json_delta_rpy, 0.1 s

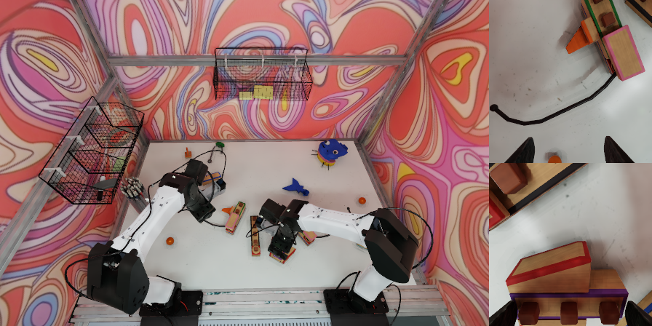R 180 -77 45, 1 1 -100, 86 -52 0, 91. L 269 207 148, 21 -13 -97, -76 -64 -7, 59. Camera -116 69 891, 63 -1 -78, -1 -100 0

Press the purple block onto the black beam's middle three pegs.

{"right": {"position": {"x": -1.1, "y": -0.6, "z": 0.0}, "rotation": {"roll": -0.4, "pitch": 0.1, "yaw": 0.0}, "grip": 0.55}}
